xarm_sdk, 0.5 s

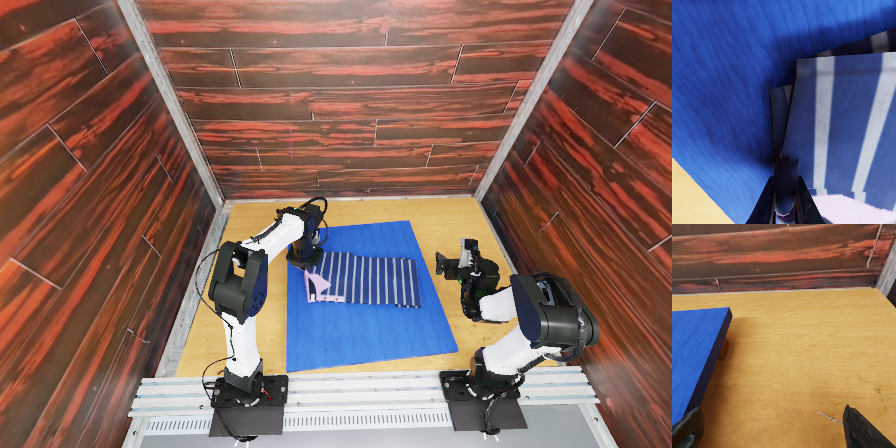R 370 -322 102, 96 6 -29, 4 -100 -7, 92. L 335 165 94, 0 -2 -100, -27 -96 1, 13. Camera -147 73 867, 66 -1 -75, -2 -100 -1
right.set_servo_cartesian([370.2, -321.6, 102.4, -165.8, -72.7, -11.1])
right.set_gripper_position(850)
left.set_servo_cartesian([335.2, 164.6, 94.2, 179.1, -0.2, -15.6])
left.set_gripper_position(121)

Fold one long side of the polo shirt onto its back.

right.set_servo_cartesian([370.2, -321.6, 102.5, -165.8, -72.7, -11.1])
left.set_servo_cartesian([332.5, 167.3, 91.0, 179.7, 0.8, -15.6])
left.set_gripper_position(0)
